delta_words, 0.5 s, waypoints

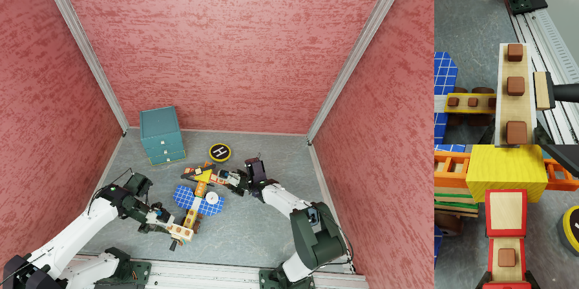R 47 787 428, -67 63 39, 27 -28 92, 31. L -164 722 211, 73 64 -24, -31 0 -95, 31. Camera 896, 1 77 64, 100 -1 0

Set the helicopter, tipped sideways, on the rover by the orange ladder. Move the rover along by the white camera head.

R left 10 up 42 near 41 tipaway 38 ccw 1 tipright 13 close 31 L left 1 up 1 near 1 tipaway 0 close 31
